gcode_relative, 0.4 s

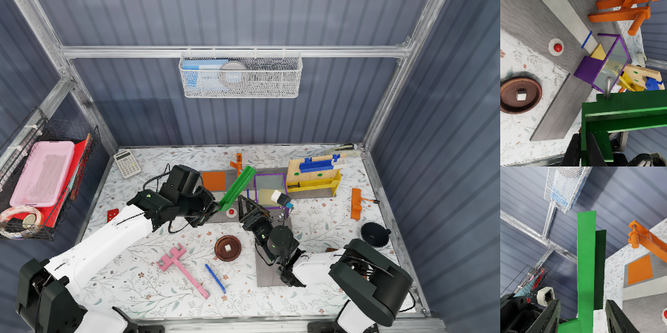R 323 -32 227, 88 47 10, 33 -43 -84, 41. L 310 55 213, 40 -51 -76, 52 -56 64, 3. Camera -113 -45 925, 63 0 -78, -2 -100 -1

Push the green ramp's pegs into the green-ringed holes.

T1 G91 G1 X14.9 Y8.6 Z-4.8 A-0.8 B0.6 C-0.1 S41.4
T2 G91 G1 X-0.5 Y0.0 Z-0.1 A0.0 B0.0 C0.0 S0.0
